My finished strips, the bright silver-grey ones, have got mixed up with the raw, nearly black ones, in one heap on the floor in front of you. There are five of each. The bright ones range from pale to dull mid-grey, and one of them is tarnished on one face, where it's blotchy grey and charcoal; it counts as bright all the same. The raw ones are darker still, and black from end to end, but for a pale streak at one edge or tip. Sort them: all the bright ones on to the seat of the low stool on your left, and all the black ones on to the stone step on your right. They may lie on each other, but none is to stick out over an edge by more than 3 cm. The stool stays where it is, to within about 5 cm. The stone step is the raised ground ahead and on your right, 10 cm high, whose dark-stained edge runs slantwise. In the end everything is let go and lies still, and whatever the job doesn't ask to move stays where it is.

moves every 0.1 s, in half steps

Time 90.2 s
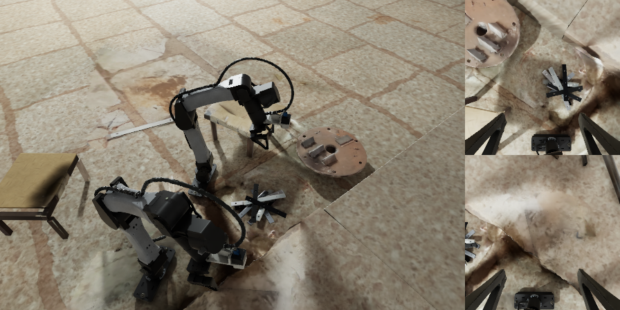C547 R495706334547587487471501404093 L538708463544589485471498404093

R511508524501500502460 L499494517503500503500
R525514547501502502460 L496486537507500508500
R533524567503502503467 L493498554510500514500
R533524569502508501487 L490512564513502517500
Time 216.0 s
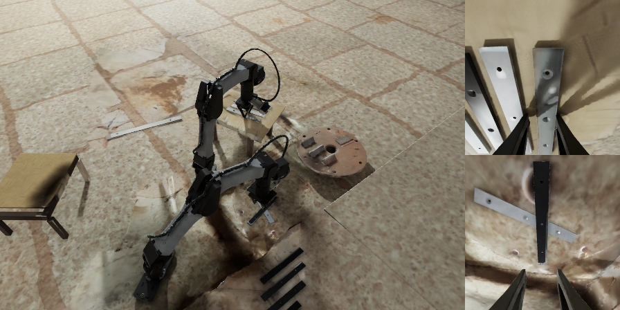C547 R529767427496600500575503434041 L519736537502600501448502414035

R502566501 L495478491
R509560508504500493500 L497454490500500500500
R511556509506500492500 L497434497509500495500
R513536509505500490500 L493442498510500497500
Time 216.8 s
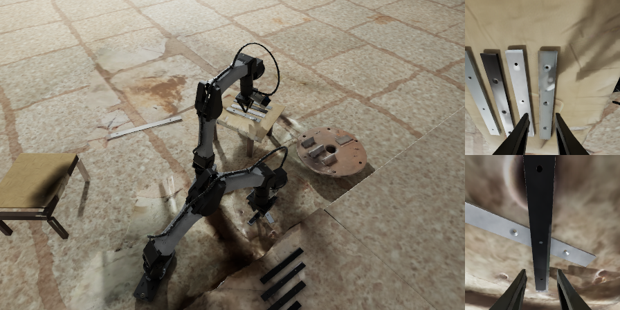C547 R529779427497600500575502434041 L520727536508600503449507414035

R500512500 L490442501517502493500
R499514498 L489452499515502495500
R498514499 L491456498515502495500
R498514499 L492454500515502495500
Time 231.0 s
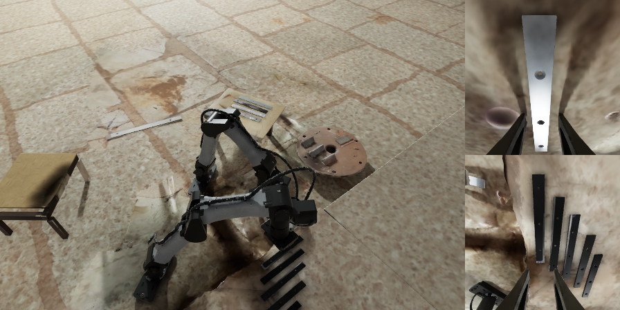C547 R539737368508600501561496421033 L533783440499600499409499459042

R502512501 L502508499
R504510501 L501508498
R504508499 L501508498
R504508499 L501508498
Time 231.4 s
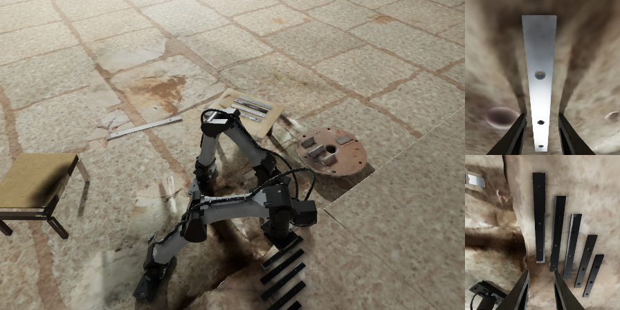C547 R539738368508600501561496421033 L533783440499600499409499459042

R504508499 L502508499499500498472
R504504501 L501508498498500501472
L498508499499500502486
L498508501501500502494
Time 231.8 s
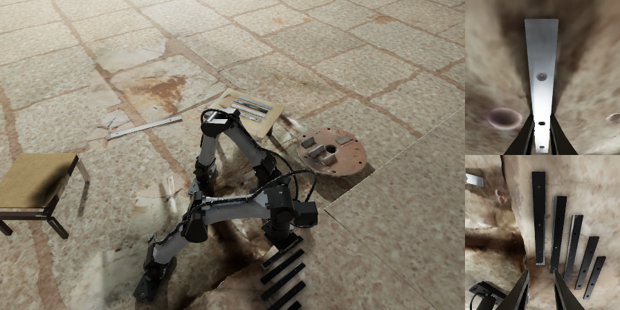C547 R539739368507600501561497421033 L533783439500600499409499459021

R502496499 L498508501501500502494
R502494499 L498508501501500502494
R502494499 L498500501501500502480
R500494500 L498494501
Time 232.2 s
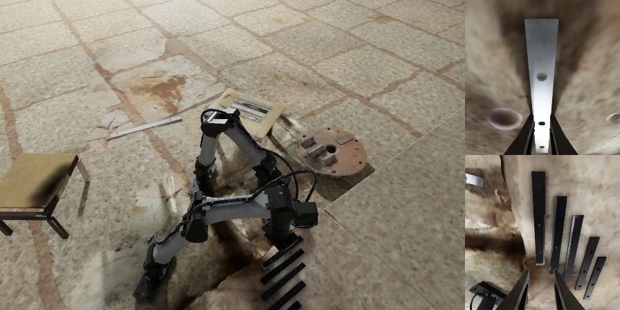C547 R539739368507600501561497421033 L533783439500600499409499459021

R500494500 L498474501
R500494500 L498456501
R500494500 L504426505
R500494500 L511400509
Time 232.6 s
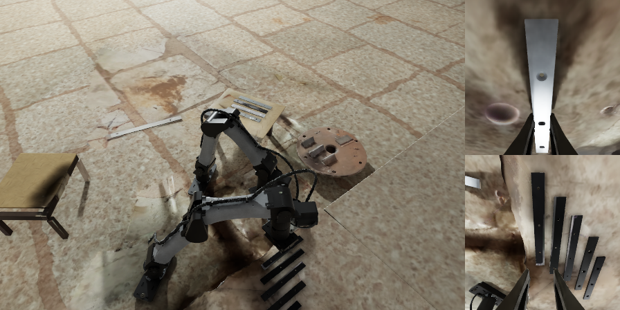C547 R539739368507600501561496421033 L532780440497600500409497459021

L529382520
L536376535
L538388551
L533400555
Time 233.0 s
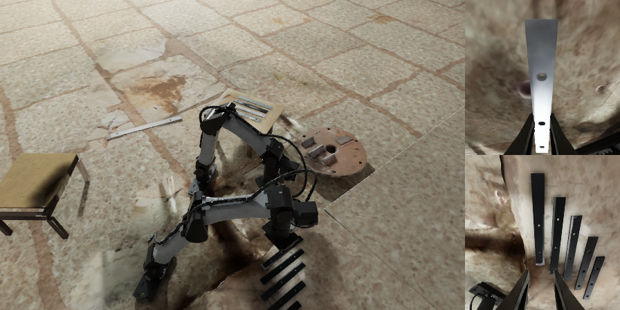C547 R540739368507600501561496421033 L539767444498600499410498456021

L518426539502508499490
L504446522502508499490
L497462509502508499490
L498468507501506498490
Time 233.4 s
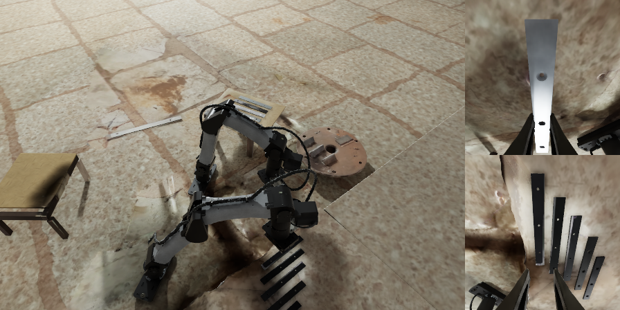C547 R540739368507600501561496421033 L540763448496600500410496457021

L503468503499506496490
L505468503498506494490
L507472502498504494490
L504478501498502494490
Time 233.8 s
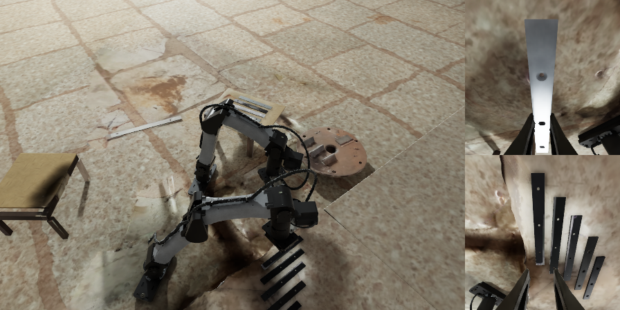C547 R539739368507600501561496421033 L540761448496600499409496459021

L502484501
L502488501
L502494501
hold
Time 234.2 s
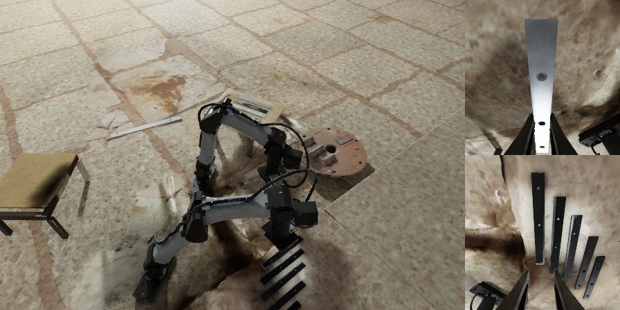C547 R539739368507600501561496421033 L540759448498600499408498460021

hold
hold
L500474506501496498490
L497448511501492498490
L492428528501486496490
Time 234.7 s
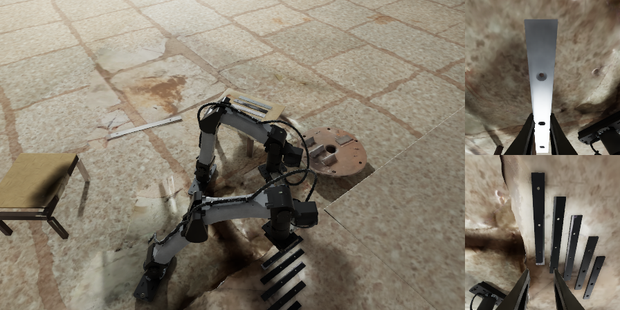C547 R539739368507600501561496421033 L541754448500600498409499459021

L483422541501482496490
L471432557502480499490
L465442563503480503490
L464452567503482503490
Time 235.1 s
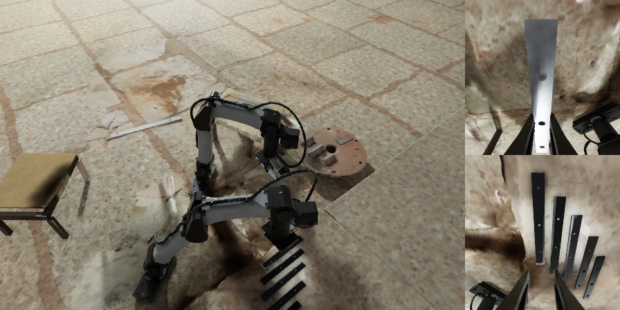C547 R539739368507600501561496421033 L539742457504600497413502450021

L462458570503482503490
L463462572502484501490
L465464571502486499490
L466468573502488499490
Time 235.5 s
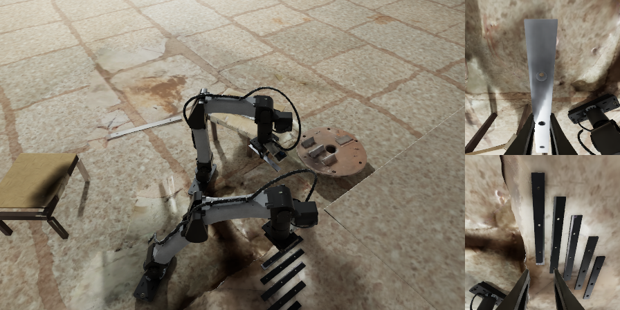C547 R539739368507600501561496421033 L534735469506600498420503440021

L466472573504490499490
L466476575504490501490
L468480574504490501490
L469482576504490501490
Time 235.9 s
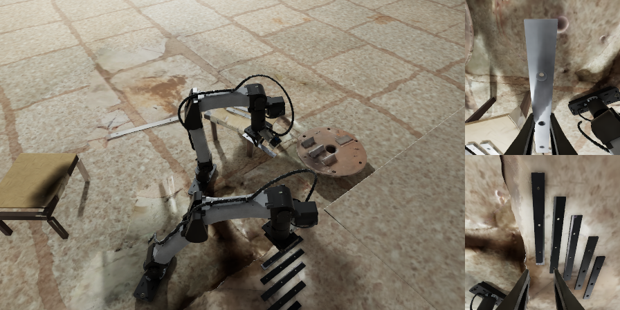C547 R539739368507600501561496421033 L529730482508600499426505433021

L469484576504490499490
L469486576506492498490
L469488576506492498490
L471490578506494500490
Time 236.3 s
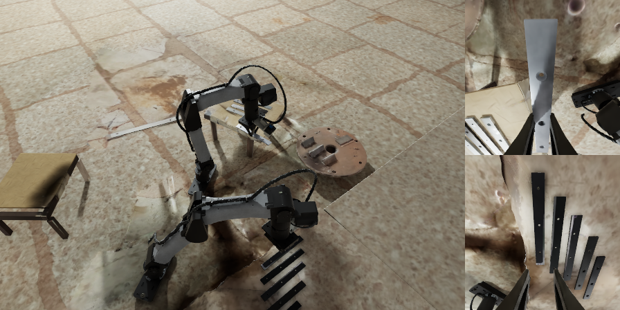C547 R539739368507600501561496421033 L523727495510600502433508426021

L471494578504492501490
L474498579505492503490
L472502580503492503490
L474508579500494506490
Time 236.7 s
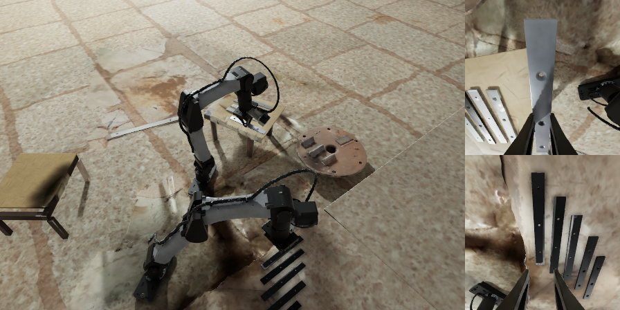C547 R539739368507600501561496421033 L518725508511599505441511420021

L476514580497494511490
L478524580493494512490
L478528573493494511490
L484526553494496508490
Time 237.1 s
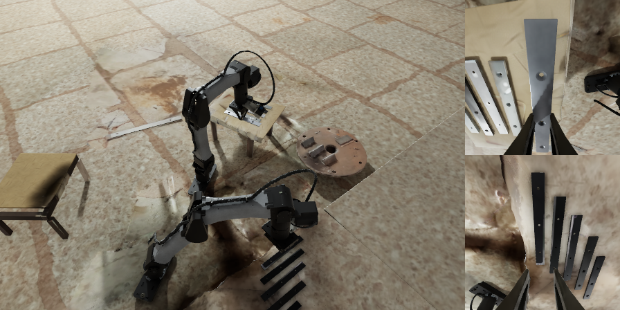C547 R539739368507600501561496421033 L513727521506600504447506416021

L492528542494500508490
L496530537495500506490
L497532539495500506490
L496532537495498506490
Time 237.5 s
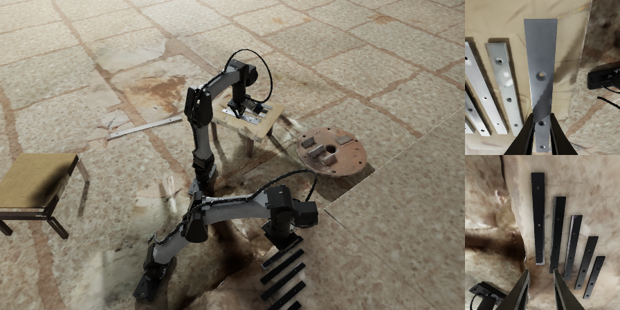C547 R539739368507600501561496421033 L510730526504600502448504415021

L500530527495500506490
L504530520495502506490
L503530516495502504490
L502534514495502504490
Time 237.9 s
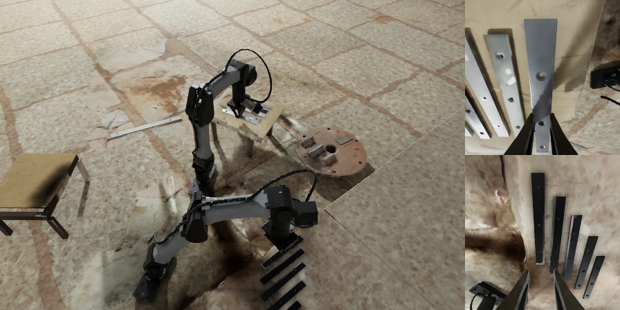C547 R539738368507600501561496421033 L510731528504600502448503415021

L500538513493500506490
L501544510492500507490
L502542508492500507490
L502536506493500506490
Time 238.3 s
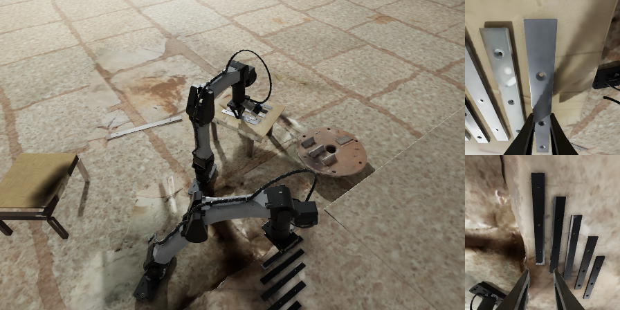C547 R539738368507600501561496421033 L510733529503600501448503415021

L501530504493500506490
L501528502493500506490
L501526502493500506490
L501526502493500506490
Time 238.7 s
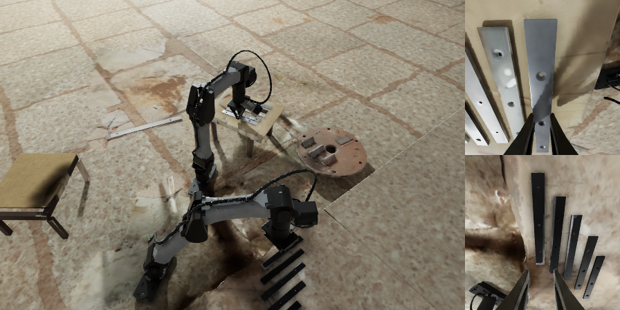C547 R539738368507600501561496421033 L510734529502600500448501415021

L498524501495500504490
L498514501
L498506501
L498506501
L498506501
L498506501
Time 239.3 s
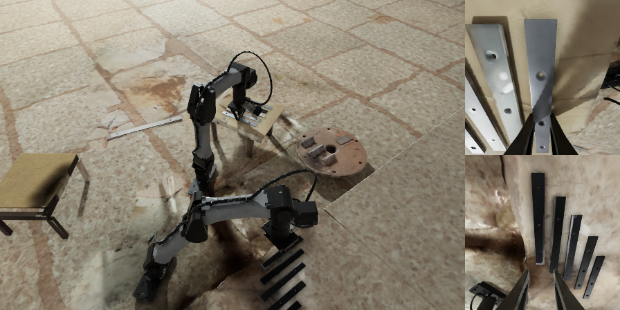C547 R539738368507600501561496421033 L510736530501600499448500415021

L498506501
L498506501
L500506500
L498506501
L498504501
L500504500
L498504501499500502514
L498504501499500502512
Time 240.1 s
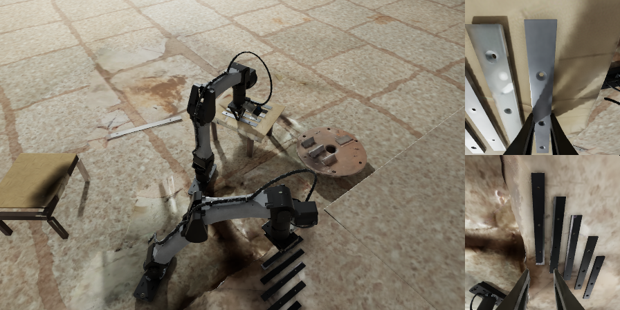C547 R539738368507600501561496421033 L511736530502600500448501415027

L498504501499500502511
L493506492495500504500
L493506492495500504500
L493506492495500504500
L493494492495500504500
L493482492495500504500
L493458492499500502500
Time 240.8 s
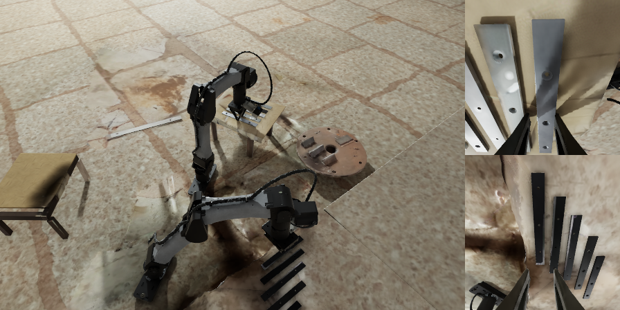C547 R539738368507600501561496421033 L511736530502600500448501415032

L493434492502500499500
L499410496516500489500
L501400498524500482500
L498410494524500482500
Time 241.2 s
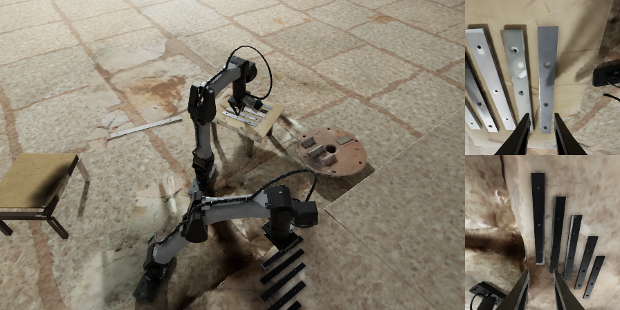C547 R539738368507600501561496421033 L511727531505600504448505415032

L498414492526500482500
L498434494521500485500
L499454496514500490500
L501466498510500493500
